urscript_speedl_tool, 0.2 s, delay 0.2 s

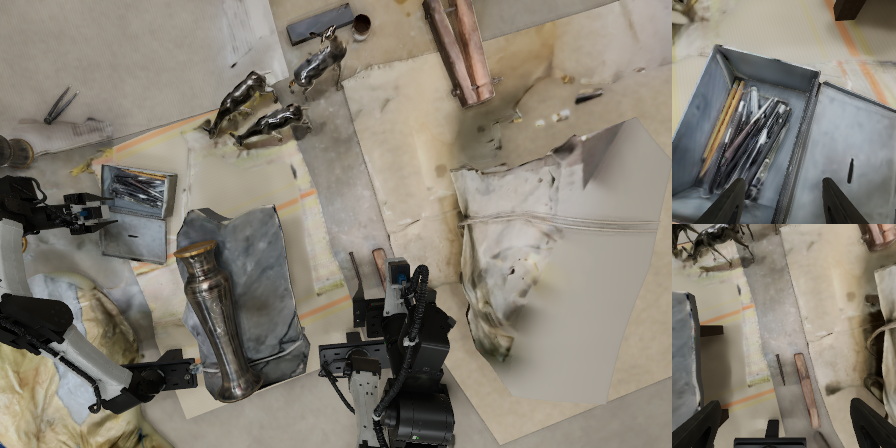R 122 636 -164, -4 88 47, 100 0 8, 94. L -564 966 -36, 63 77 9, 11 3 -99, 55. Camera 849, 4 100 -8, 100 -4 0

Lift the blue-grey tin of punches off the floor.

speedl(in_tool([0.000, 0.000, 0.000, 0.00, 0.00, 0.00]), a=5) # right
rq_move(0) # right
speedl(in_tool([0.000, 0.000, -0.002, 0.01, -0.01, 0.01]), a=5) # left
rq_move(108) # left
